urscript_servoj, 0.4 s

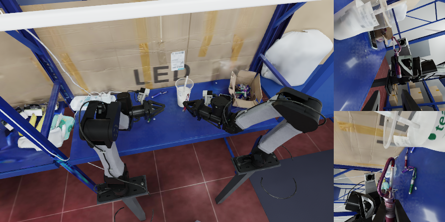R joints 44 83 22 52 3 78, 290 -38 148, 74 64 -17, 0 -26 -96, 12. L joints -13 99 33 52 72 -59, 294 80 145, 8 -99 -9, -31 -11 95, 31. Camera -248 159 815, 61 -12 -79, -19 -98 -1
servoj([0.7617, 1.4455, 0.3829, 0.9039, 0.0488, 1.3621]) # right
rq_move(222) # right
servoj([-0.2294, 1.7241, 0.5810, 0.9156, 1.2515, -1.0292]) # left
rq_move(168) # left

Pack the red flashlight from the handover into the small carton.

servoj([0.6004, 1.1547, 0.5324, 0.1370, -0.0351, 1.2307]) # right
rq_move(255) # right
servoj([-0.1399, 1.8400, 1.0637, -0.1125, 1.3019, -0.0972]) # left
rq_move(166) # left
